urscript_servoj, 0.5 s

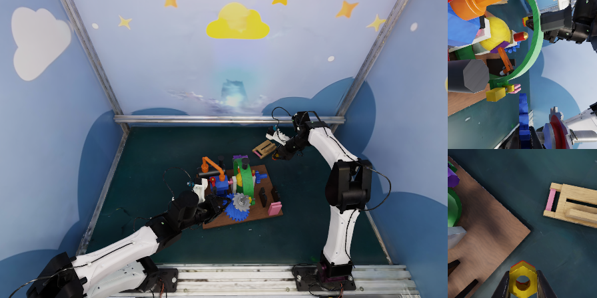R joints 6 121 105 -60 -24 -42, 460 -192 125, 21 43 -88, 79 -60 -10, 25. L joints -46 56 25 11 11 -75, 208 34 182, 50 -80 -33, 0 -39 92, 8. Camera -132 60 879, 64 -2 -77, -1 -100 2
servoj([0.1046, 2.1036, 1.8405, -1.0410, -0.4187, -0.7386]) # right
rq_move(189) # right
servoj([-0.8010, 0.9834, 0.4411, 0.2004, 0.1843, -1.3061]) # left
rq_move(234) # left

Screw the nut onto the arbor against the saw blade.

servoj([0.2330, 1.8478, 1.8237, -1.3464, -0.6486, -1.1844]) # right
rq_move(223) # right
rq_move(255) # left
